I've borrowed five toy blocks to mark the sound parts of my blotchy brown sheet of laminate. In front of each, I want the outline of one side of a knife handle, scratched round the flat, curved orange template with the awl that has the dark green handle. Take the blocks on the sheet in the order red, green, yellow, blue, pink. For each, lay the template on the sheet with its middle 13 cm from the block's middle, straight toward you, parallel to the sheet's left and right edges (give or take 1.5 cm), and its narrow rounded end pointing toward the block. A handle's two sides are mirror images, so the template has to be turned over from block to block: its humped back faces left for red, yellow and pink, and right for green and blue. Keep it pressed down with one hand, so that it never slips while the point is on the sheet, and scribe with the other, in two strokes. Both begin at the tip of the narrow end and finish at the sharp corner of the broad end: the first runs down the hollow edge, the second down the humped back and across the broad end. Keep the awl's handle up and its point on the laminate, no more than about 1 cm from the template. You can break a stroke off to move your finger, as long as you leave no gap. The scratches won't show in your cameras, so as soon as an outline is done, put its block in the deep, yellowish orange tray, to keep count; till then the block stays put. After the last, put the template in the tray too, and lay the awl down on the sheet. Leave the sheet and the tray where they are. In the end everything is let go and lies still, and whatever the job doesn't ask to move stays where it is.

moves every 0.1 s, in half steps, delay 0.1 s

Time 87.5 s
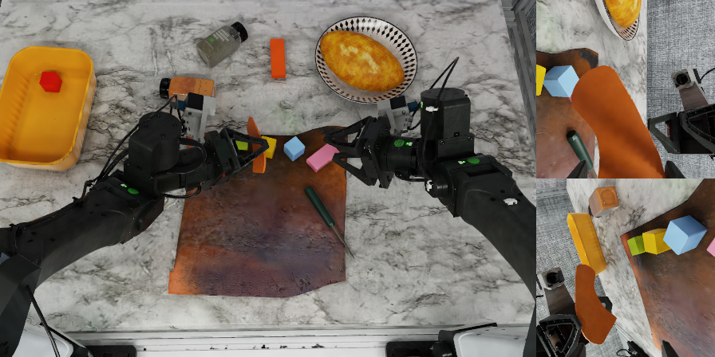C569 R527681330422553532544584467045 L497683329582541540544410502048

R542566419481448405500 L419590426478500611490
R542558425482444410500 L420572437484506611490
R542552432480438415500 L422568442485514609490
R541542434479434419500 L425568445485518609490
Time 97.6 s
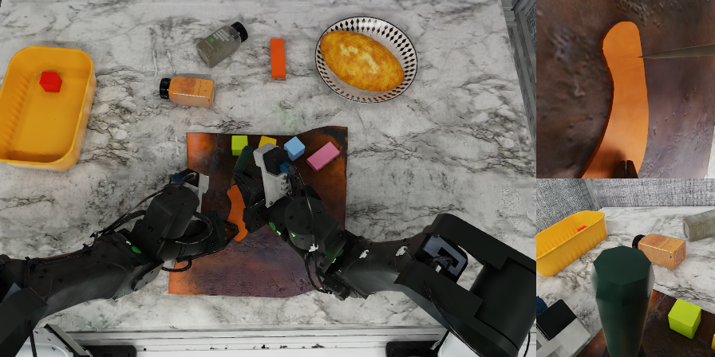C569 R489688325435520574576527559012 L487712305563570533572431508000

R497496501 L488520485491500508500
L488520485491500508500
L487520487493500508500
L488520485491500508500
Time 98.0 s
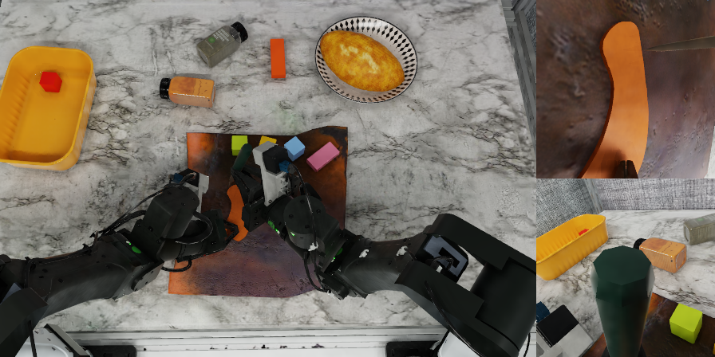C569 R488687325435519574576527559012 L487712305563570533572431508000

L488520485491500508500
L488520485491500508500
R505508491499498497490 L488520485491500508500
R508514484497498495490 L488520485491500508500
R511518479496496494490 L488520485491500508500
R515528475494496492490 L488520485491500508500
R516532478494498492490 L488520485493500508500
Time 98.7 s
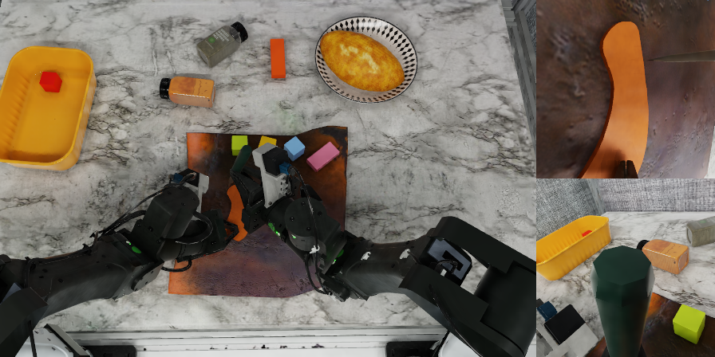C569 R488686324434518573575527560012 L487712305563570533572431508000

R513532479494498492490 L488520485493500508500
R512528483494498492490 L488520485491500508500
R513522487496498494490 L488520485491500508500
R512520489496500494490 L488520485491500508500
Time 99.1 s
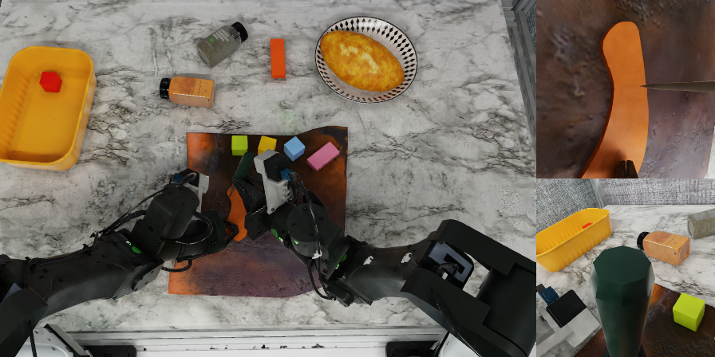C569 R489688322434520572575527561012 L487713305563570533572431508000

R512524489496500494490 L488520485491500508500
R511524491496500494490 L488520485491500508500
R511522493496500494490 L488520485491500508500
R511522493496500494490 L488520485491500508500
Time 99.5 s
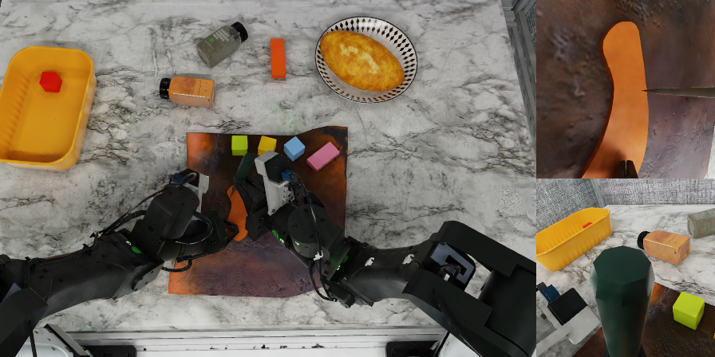C569 R489688321434521572575527561012 L487713305563570533572431508000

R511520493496500494490 L488520485491500508500
R508518494 L488520485491500508500
R505512497 L488520485491500508500
R503506499 L488520485491500508500
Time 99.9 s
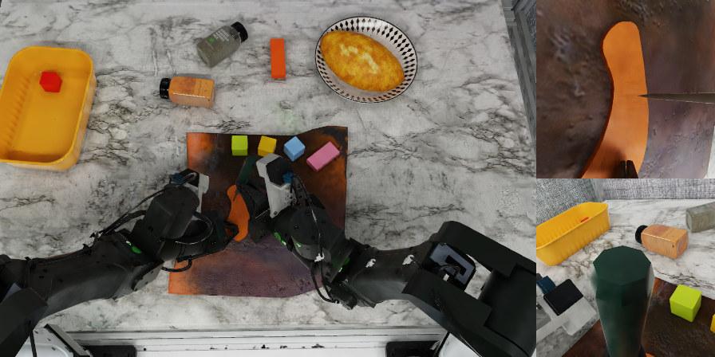C569 R490690320434523572575526561012 L487713305563570533572431508000

R503506499 L488520485491500508500
R502504501 L488520485491500508500
L488520485493500508500
L488520485491500508500
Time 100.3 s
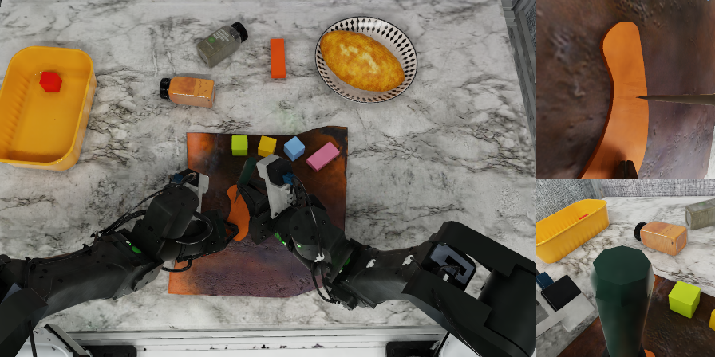C569 R491690320434524572575526560012 L487713305563570533572431508000

L488520485491500508500
L488520485491500508500
R502476518504504506490 L488520485491500508500
R508452534509508511490 L487520487491500508500
R506468563508512509490 L488520485491500508500
R504488590504518506490 L488520485491500508500
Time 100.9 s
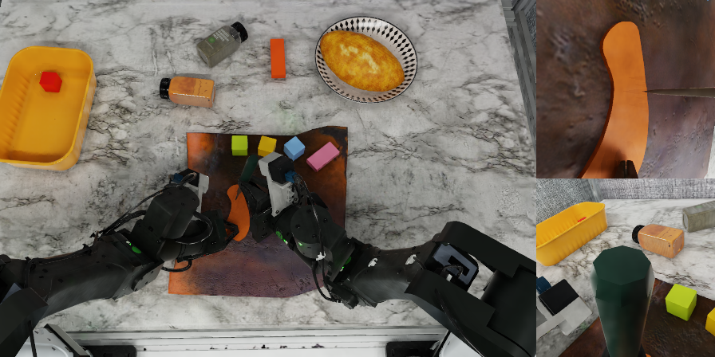C569 R492688322436522573576526559012 L487713305563570533572431508000

R492508588503514503490 L488520485491500508500
R485528575500510500490 L488520485491500508500
R483530551499506497490 L488520485493500508500
R480520540 L488520485493500508500
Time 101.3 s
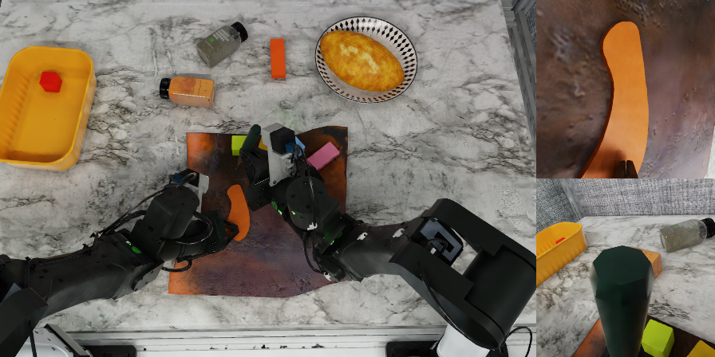C569 R492688335442520579581527553012 L487713305563570533572431508000

R484506503500498500490 L488520485491500508500
R492502474500494500490 L487520487491500508500
R496504467498494499490 L488520485491500508500
R499502470 L488520485491500508500
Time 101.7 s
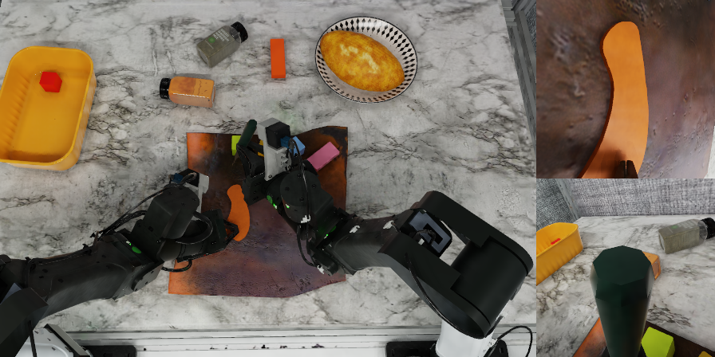C569 R491690336442521579581527553012 L487713305563570533572431508000

R498494482502496501490 L488520485491500508500
R499494489 L488520485491500508500
R499494491 L488520485491500508500
R498494493 L488520485491500508500
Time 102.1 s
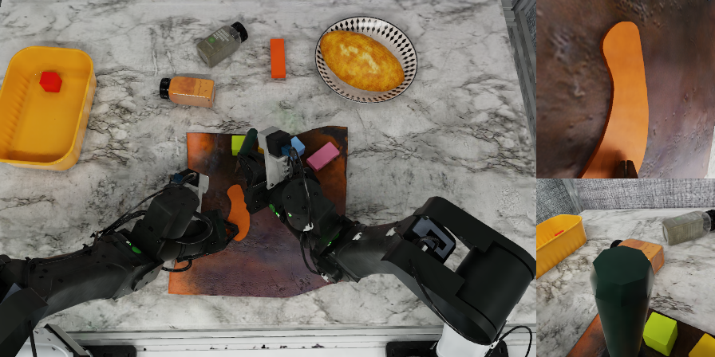C569 R491690333441522578580526554012 L487713305563570533572431508000

R496494494 L488520485491500508500
R497494495 L488520485491500508500
R497492495 L488520485491500508500
R497492495 L488520485491500508500
R497492497 L488520485491500508500
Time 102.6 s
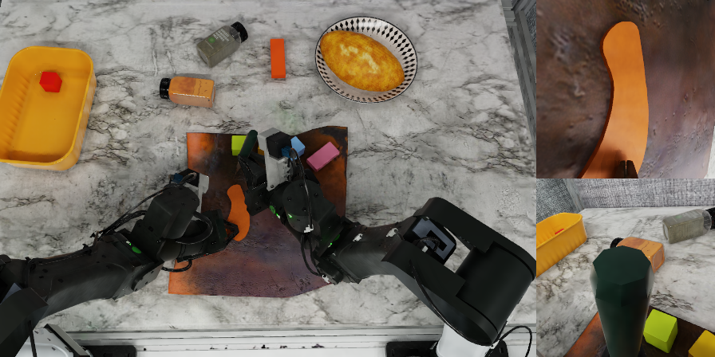C569 R491691333441522577580526554012 L487713305563570533572431508000

R496490499 L488520485491500508500
R497492501 L488520485491500508500
R499494502 L488520485491500508500
L488520485491500508500
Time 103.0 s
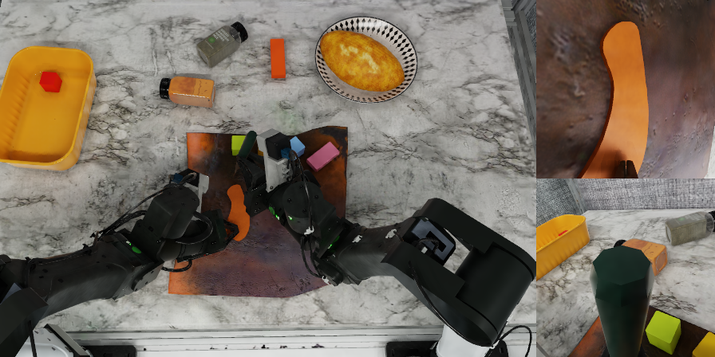C569 R490690332440521577580526555012 L487713305563570533572431508000

L488520485493500508500
L488520485491500508500
L487520487491500508500
L488520485491500508500
L488520485491500508500
L488520485491500508500
L488520485493500508500
L488520485493500508500
R510532501494500494490 L488520485491500508500
R518562502487502487490 L488520485491500508500
R519566500487502487490 L488520485491500508500
R518572496486502485490 L488520485491500508500
R516568495485500487490 L488520485491500508500
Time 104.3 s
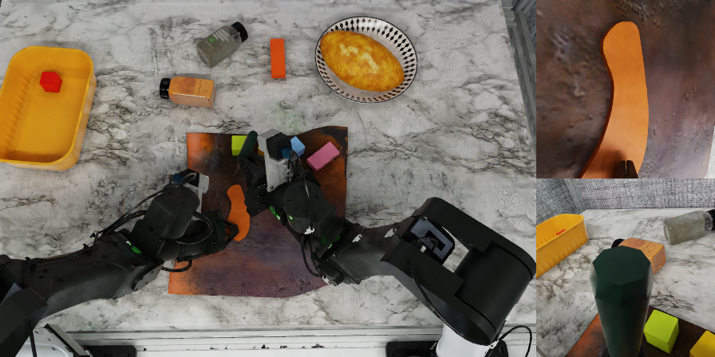C569 R491691333441522577580526554012 L487713305563570533572431508000

R513560494487500487490 L488520485491500508500
R494546494492498491490 L488520485491500508500
R476536490494494494490 L488520485491500508500
R470534488493492496490 L488520485491500508500
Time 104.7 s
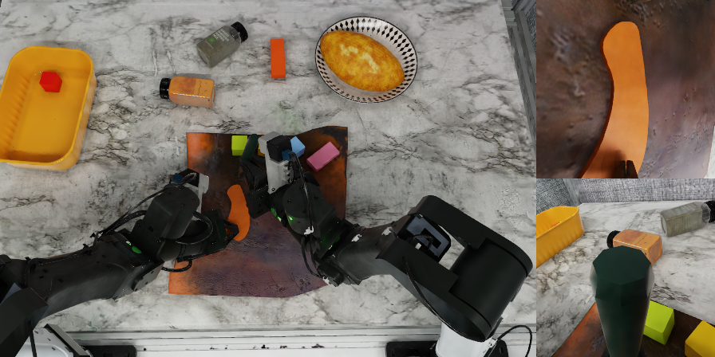C569 R492694332441524577581525554012 L487713305563570533572431508000

R469534485494492494490 L488520485491500508500
R472536482494492494490 L488520485491500508500
R477538480492492493490 L488520485491500508500
R485530476494492494490 L488520485491500508500
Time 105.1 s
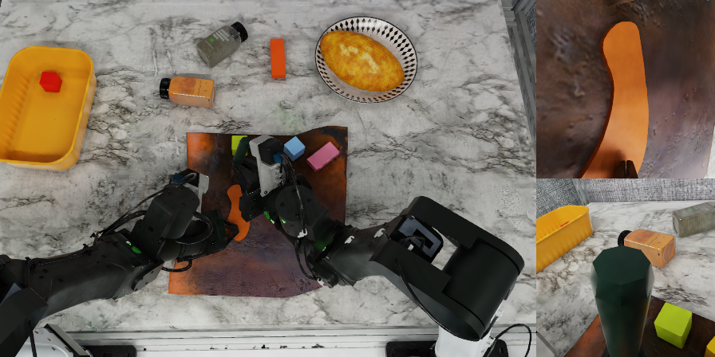C569 R488693331439523576579526556012 L487713305563570533572431508000

R491520472496492494490 L487520487493500508500
R495520471494492494490 L488520485491500508500
R499520470494494494490 L488520485491500508500
R504520470494494494490 L488520485493500508500
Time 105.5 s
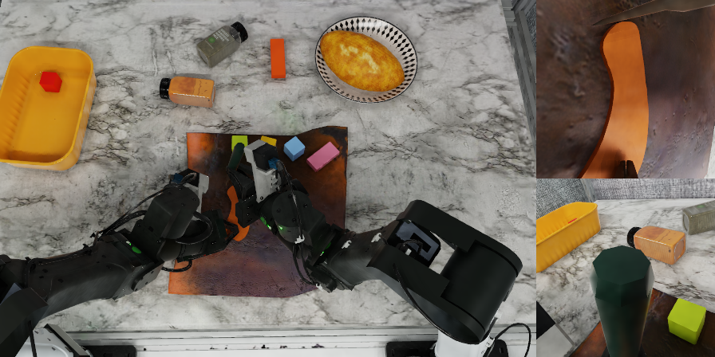C569 R486693328437523574577525558012 L487713305563570533572431508000

R506522468494494494490 L488520485493500508500
R511520468494494494490 L488520485491500508500
R513520467494494494490 L488520485491500508500
R511520466494494494490 L488520485491500508500
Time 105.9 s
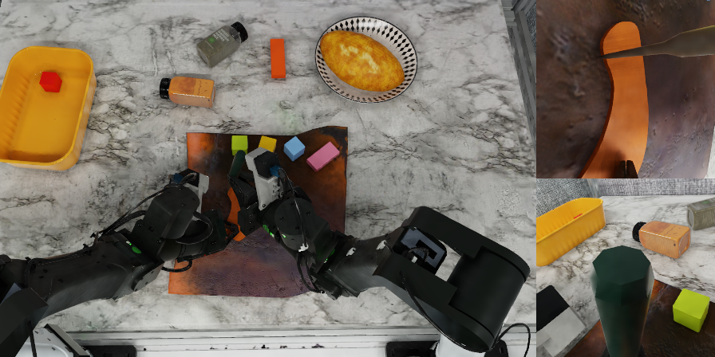C569 R487694325436524573576525559012 L487713305563570533572431508000

R507520466494492494490 L488520485491500508500
R501520466494492494490 L488520485491500508500
R498520463494490494490 L488520485491500508500
R494520462494490494490 L488520485491500508500
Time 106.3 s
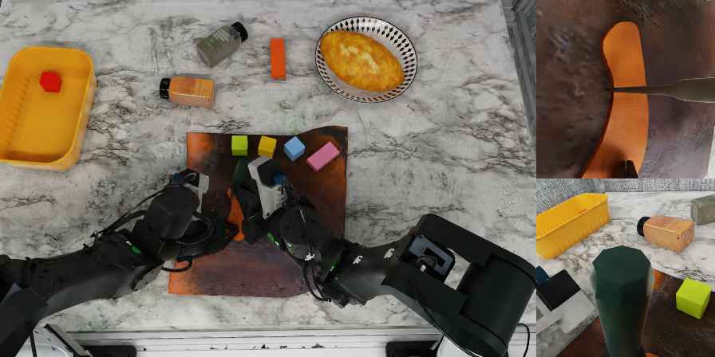C569 R488693320434525571575525561012 L487713305563570533572431508000

R492520461494490494490 L487520487491500508500
R492518468496490494490 L488520485491500508500
R494516473495492496490 L488520485491500508500
R494494492497496501490 L488520485491500508500
